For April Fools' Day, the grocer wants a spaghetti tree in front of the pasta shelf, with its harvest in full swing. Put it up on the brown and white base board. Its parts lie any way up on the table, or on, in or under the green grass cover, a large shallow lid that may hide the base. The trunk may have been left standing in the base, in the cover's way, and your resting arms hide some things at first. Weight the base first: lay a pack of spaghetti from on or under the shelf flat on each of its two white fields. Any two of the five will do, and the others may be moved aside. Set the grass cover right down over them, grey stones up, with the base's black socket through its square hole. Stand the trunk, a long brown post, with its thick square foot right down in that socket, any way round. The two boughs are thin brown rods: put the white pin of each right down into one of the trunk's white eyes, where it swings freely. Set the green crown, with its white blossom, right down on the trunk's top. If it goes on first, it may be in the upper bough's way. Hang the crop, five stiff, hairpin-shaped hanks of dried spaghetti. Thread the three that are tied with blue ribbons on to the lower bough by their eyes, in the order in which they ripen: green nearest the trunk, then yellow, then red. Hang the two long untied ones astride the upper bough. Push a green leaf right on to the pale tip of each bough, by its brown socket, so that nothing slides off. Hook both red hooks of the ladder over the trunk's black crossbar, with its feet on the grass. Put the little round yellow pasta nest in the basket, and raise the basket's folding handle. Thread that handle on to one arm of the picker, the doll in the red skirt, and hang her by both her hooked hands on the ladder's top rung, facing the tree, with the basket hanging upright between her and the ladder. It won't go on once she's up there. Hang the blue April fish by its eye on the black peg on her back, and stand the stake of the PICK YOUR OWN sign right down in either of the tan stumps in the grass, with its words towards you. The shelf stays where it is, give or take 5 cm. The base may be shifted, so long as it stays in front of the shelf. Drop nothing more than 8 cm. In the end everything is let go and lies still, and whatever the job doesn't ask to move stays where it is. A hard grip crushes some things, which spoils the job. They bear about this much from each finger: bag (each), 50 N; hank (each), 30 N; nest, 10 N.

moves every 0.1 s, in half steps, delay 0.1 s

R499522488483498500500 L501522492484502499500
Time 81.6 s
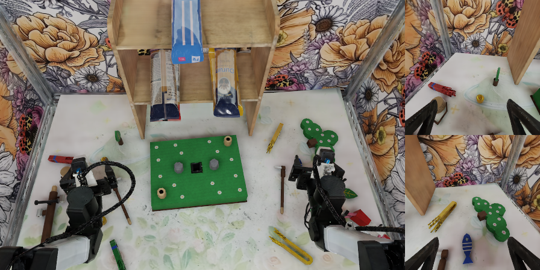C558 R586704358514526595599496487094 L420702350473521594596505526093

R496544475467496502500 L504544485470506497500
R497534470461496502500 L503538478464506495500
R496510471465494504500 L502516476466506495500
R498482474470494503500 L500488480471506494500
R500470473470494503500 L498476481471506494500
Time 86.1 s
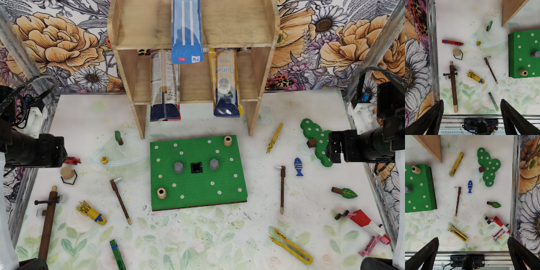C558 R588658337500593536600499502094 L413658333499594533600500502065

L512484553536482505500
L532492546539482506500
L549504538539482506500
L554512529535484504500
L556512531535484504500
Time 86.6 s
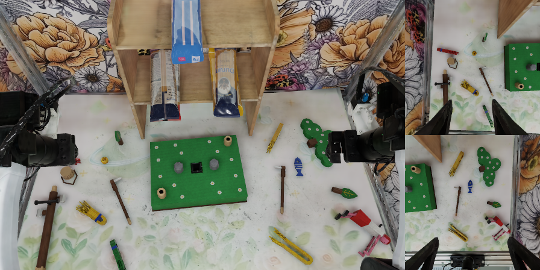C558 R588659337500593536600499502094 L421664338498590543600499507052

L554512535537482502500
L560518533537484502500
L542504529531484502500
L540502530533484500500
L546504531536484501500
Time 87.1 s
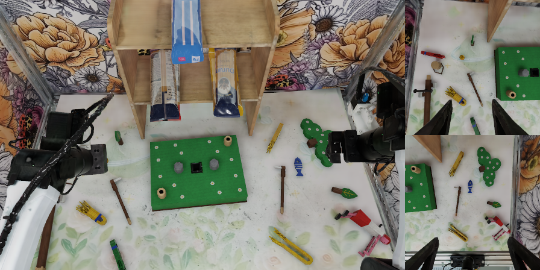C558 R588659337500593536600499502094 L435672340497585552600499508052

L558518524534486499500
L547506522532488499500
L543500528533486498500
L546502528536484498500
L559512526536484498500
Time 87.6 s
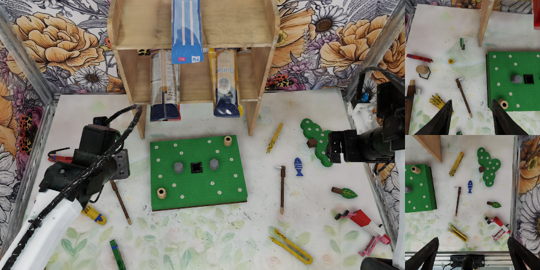C558 R588658337500593536600499502094 L446680342496580560600498510052

L547504522530486497500
L544502525532486496500
L548510527532484496500
L558530524530486497500
L550524520525488496500
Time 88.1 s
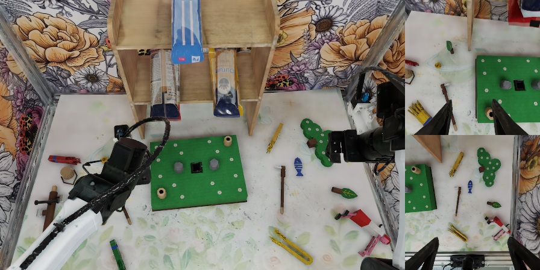C558 R588658337500593536600499502094 L458686343496573568599496510052

L541520522523488498500
L540518520523488498500
L546528515523488500500
L554538509520492500500
L553542508518492501500
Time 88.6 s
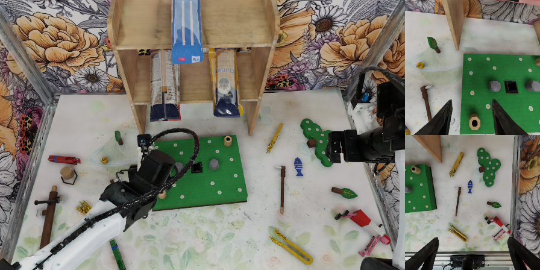C558 R588658337500593536600499502094 L470695345496569572599496510052

L549536508518490501500
L544532509518490501500
L524516509517490500500
L516510508517490500500
L513508508517490500500
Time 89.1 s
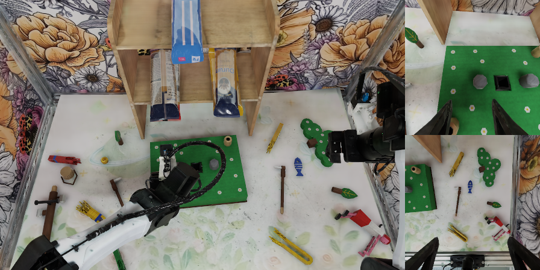C558 R588658337500593536600499502094 L481704345495567574600498508052

L516512505516490501500
L514514502511492502500
L507510500511492502500
L503506500510494503500
L504506499510494503500
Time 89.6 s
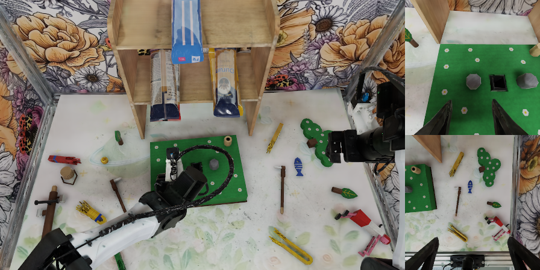C558 R588658337500593536600499502094 L484707345495565576600498508052

L504510499508496504500
L503510498508496504500
L502506499507494502500
L497500500507494502500
L496498501508494501500
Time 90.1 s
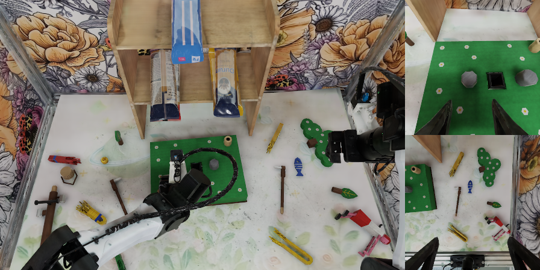C558 R588658337500593536600499502094 L486709345495565576600500507052

L496494501508494501500
L496494501508494501500
L493494500508494501500
L494496499508494501500
L494498499506496501500
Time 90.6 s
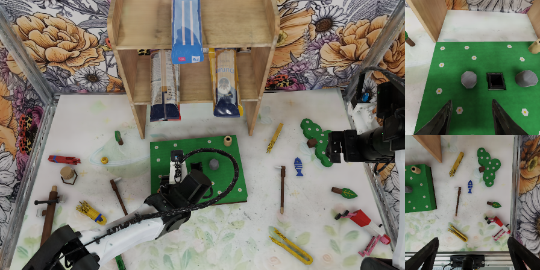C558 R588658337500593536600499502094 L486709345494564577600500508052

L497498500
hold
hold
hold
hold
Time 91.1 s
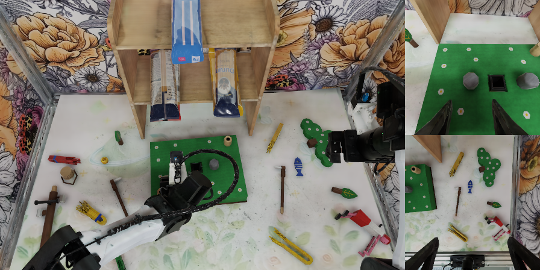C558 R588658337500593536600499502094 L486709345492562578600500510052

L503508520502502499500
L504514539502504496500
L506516538
L503522540
L506516538499506498500
L508514537499506498500
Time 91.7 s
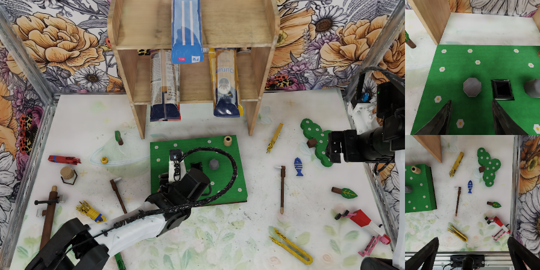C558 R588658337500593536600499502094 L485713349491561579599500511052

L509512536498506497500
L512506533499506496500
L514502532501506494500
L513500528501506494500
L511502524499506496500
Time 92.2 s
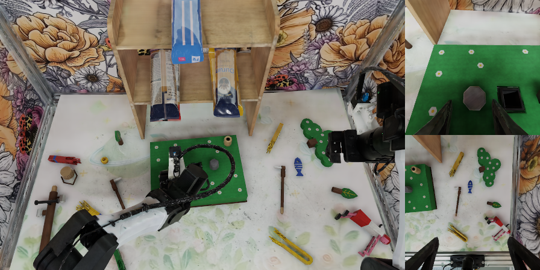C558 R588658337500593536600499502094 L484716353490562578599501511052

L507504522498504497500
L504508522
L503510520497502500500
L502510516
L504510512
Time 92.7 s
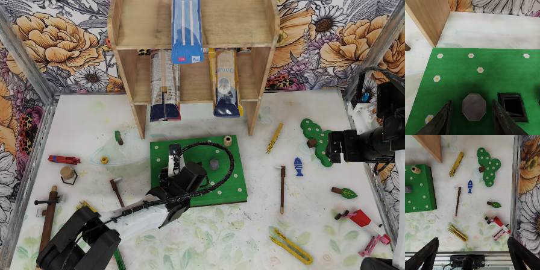C558 R588658337500593536600499502094 L484717355490561579599501512052

L503508510496504498460
L502508509496504498460
L502506509496504498466
L502506509496502498473
L503506508496502498473
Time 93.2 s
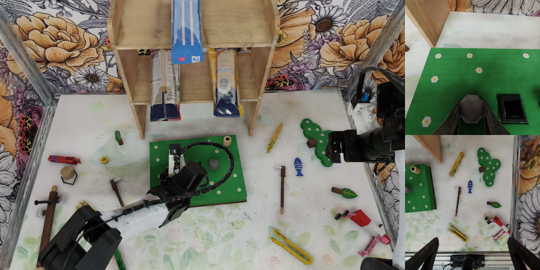C558 R588658337500593536600499502094 L484717356491561579599501511028

L504506505496502498473
L502506503
L503506500
L502506499
L502506496
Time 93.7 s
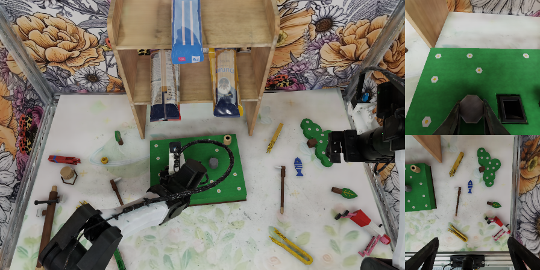C558 R588658337500593536600499502094 L484717357491561579599501511028

L502506496
L500506497
L500504497
L500506497
L500506497
L500504497
L500504497
L500504497
L500504497
L496500491495500504490
L492496486490500507490
L490484483489500508490
L484474479488500511490
L487450480492502509490
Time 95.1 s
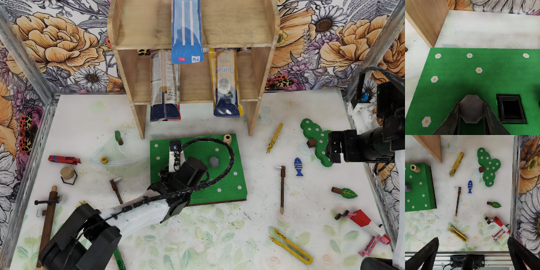C558 R588658337500593536600499502094 L484716357491563577599501511028

L490428480494504509490
L491406482500508507490
L492386489508508504490
L470382483512508503490
L452378479518506501490
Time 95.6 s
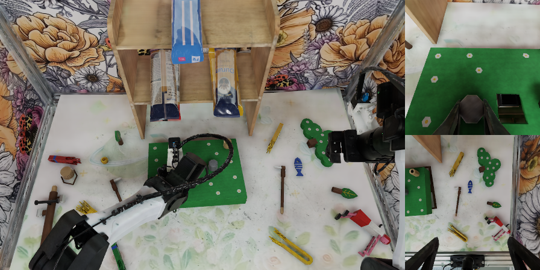C558 R588658337500593536600499502094 L483711353492571570600503508028

L452394483520504503490
L442412476518506504490
L438424471516508505490
L446438475516508505490
L440428483520510503490
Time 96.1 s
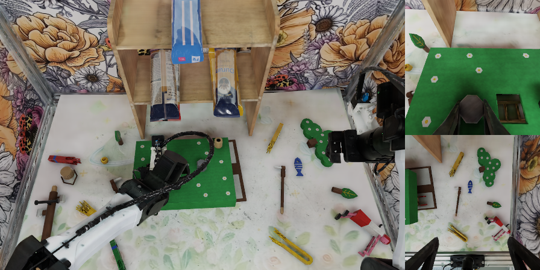C558 R588658337500593536600499502094 L473701347495571571600501506028

L437426490521512502490
L442434493521510502490
L441436494522510503490
L438442491521512504490
L437450492519510506490
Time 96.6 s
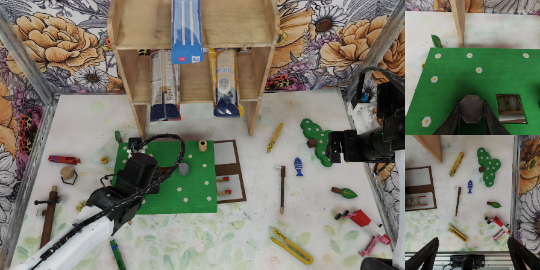C558 R588658337500593536600499502094 L460697343498571571600499503028

L430446493521510504490
L430446490519514506490
L437450490519514506490
L434448489520514507490
L434450489520516507490
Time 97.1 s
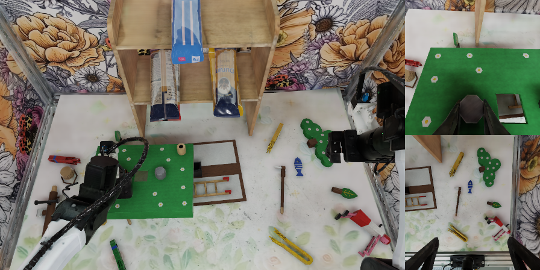C558 R588658337500593536600499502094 L444695340501571571600497502028

L438454491520514510490
L437452492520512510490
L438450494521512512490
L435452494521510512490
L428450494522506513490
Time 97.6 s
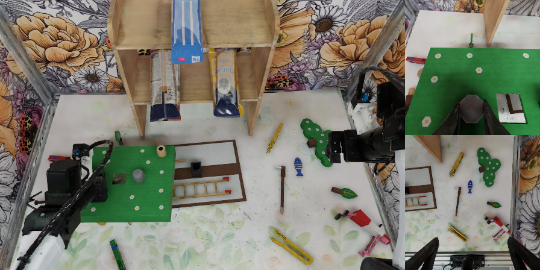C558 R588658337500593536600499502094 L429693337502570571600495501028

L434452495521508514490
L438454497521506514490
L449452498521506514490
L460450503521508514490
L469448506520508517490
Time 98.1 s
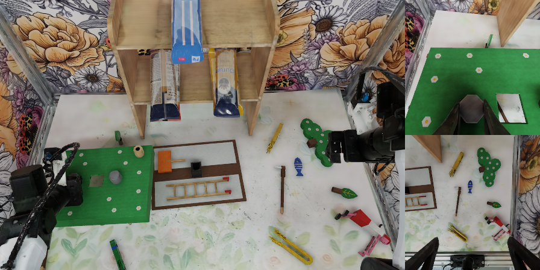C558 R588658337500593536600499502094 L415693334501569572600494505028

L474448509520508517490
L477446512520506517490
L476444515522502519490
L476442515522502519490
L476442518522500519490
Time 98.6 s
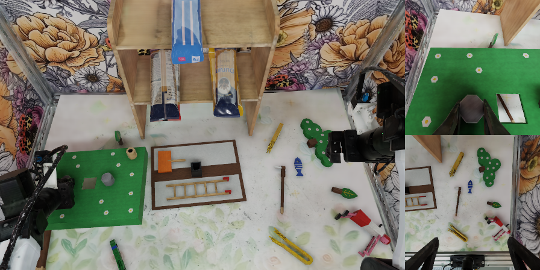C558 R588658337500593536600499502094 L411693332501569572600493505028

L473440518522500519490
L474442519522500519490
L480444520520502520490
L486446518519504518490
L489446518520504520490
